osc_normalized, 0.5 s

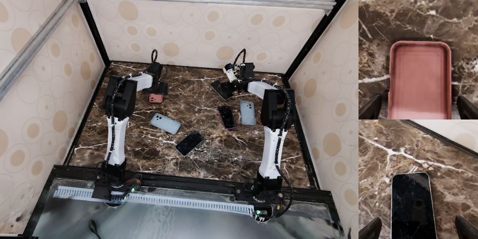R 572 -177 53, 58 39 -72, 56 -83 1, 94. L 516 218 18, 47 3 -88, 7 -100 0, 94. Camera -194 33 858, 53 4 -84, 9 -100 2

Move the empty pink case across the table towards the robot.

[0.004, 0.001, -0.004, -0.002, -0.005, 0.000, -1.00, -0.002, 0.001, -0.001, 0.000, 0.000, 0.000, -1.00]
